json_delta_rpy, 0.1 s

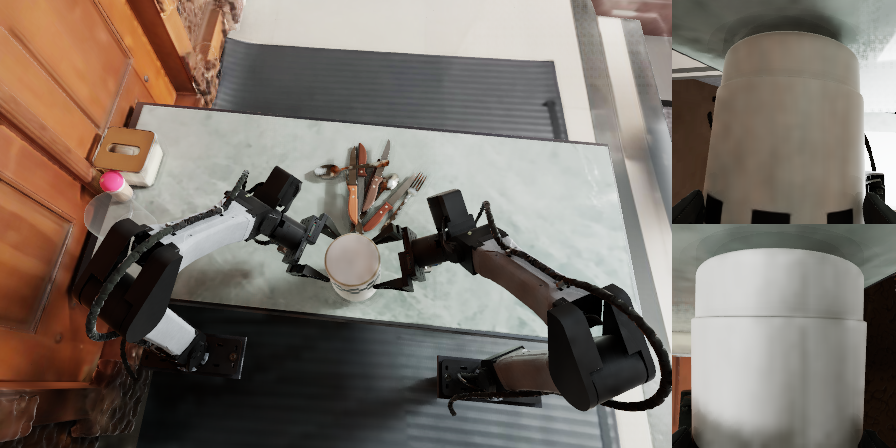R 200 -54 108, -18 85 -49, -98 -20 2, 90. L 205 35 102, -26 -82 -50, 96 -29 -2, 87. Camera -33 17 897, 37 2 -93, 9 -100 1

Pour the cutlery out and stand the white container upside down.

{"right": {"position": {"x": 0.0, "y": -1.7, "z": -2.2}, "rotation": {"roll": -0.4, "pitch": 0.2, "yaw": -0.2}, "grip": 0.93}, "left": {"position": {"x": 0.3, "y": -0.5, "z": -2.2}, "rotation": {"roll": 0.3, "pitch": 0.2, "yaw": 0.1}, "grip": 0.92}}
